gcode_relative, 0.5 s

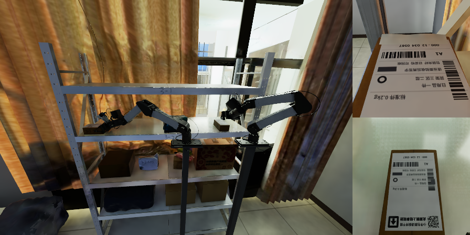R 198 -120 125, 81 6 -58, 6 -100 -2, 91. L 202 914 34, -4 95 -30, 100 4 0, 78. Camera -731 337 449, 94 -4 -33, -4 -100 1

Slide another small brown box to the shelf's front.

T1 G91 G1 X0.0 Y0.0 Z0.0 A0.0 B0.0 C0.0 S92.2
T2 G91 G1 X0.1 Y-0.3 Z-0.4 A0.0 B0.0 C0.0 S70.6
